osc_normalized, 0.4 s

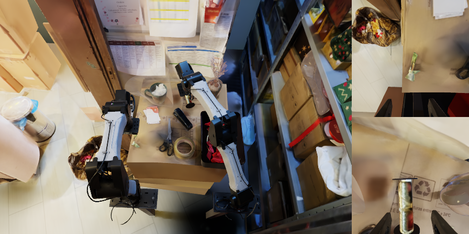R 537 2 113, 50 -2 -87, 26 -95 18, 50. L 264 263 146, 13 4 -99, 0 -100 -4, 46. Camera -122 42 979, 49 2 -87, 5 -100 1

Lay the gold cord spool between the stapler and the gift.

[-0.039, 0.004, 0.074, -0.003, 0.005, -0.006, -0.06, 0.000, 0.000, 0.000, 0.000, 0.000, 0.000, 0.03]
